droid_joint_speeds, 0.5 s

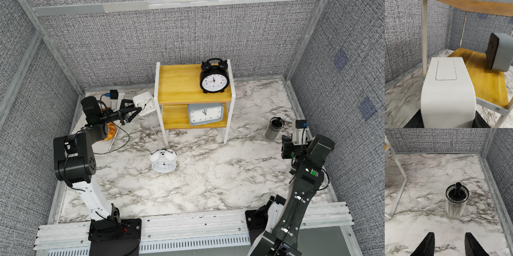R joints -37 38 34 -30 -32 -19, 245 -377 219, 88 -2 -48, -1 -100 1, 33. L joints 8 110 62 36 76 5, 450 203 211, 38 -93 -5, -92 -38 13, 41. Camera -182 -6 997, 54 -2 -84, -6 -100 -2

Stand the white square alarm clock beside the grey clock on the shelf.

[0.00, 0.00, 0.00, 0.00, 0.00, 0.00, 0.64, 0.00, 0.00, 0.00, 0.02, 0.00, -0.01, 0.83]
